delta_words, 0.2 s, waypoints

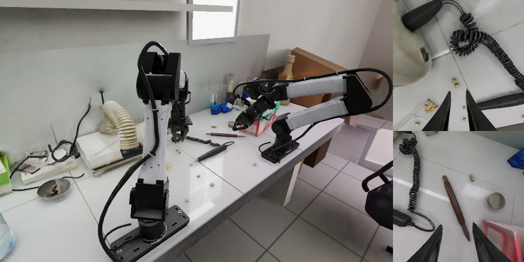R 192 452 888, -52 78 33, 47 -6 88, 49. L -64 465 780, 1 100 6, 95 -3 32, 24. Camera 519, 1 48 88, 100 -2 0

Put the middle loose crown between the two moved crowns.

R down 1 tipaway 0 close 1 L left 8 down 17 tipaway 0 open 1
